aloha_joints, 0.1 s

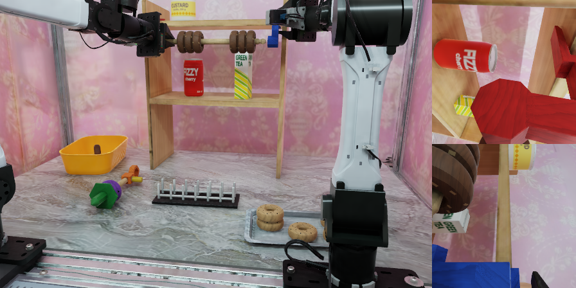R joints -2 95 88 7 -52 -90, 474 -191 425, 65 76 0, 0 0 100, 46. L joints -28 87 79 -1 -6 -94, 448 89 377, 92 -36 -16, 17 -1 98, 13. Camera -508 -185 358, 96 15 -25, 16 -99 0
[-0.481, 1.520, 1.382, -0.021, -0.110, -1.645, 0.14, -0.035, 1.650, 1.538, 0.122, -0.908, -1.564, 0.49]

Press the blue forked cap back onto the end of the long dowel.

[-0.481, 1.520, 1.382, -0.021, -0.110, -1.645, 0.00, -0.035, 1.650, 1.538, 0.122, -0.908, -1.566, 0.19]
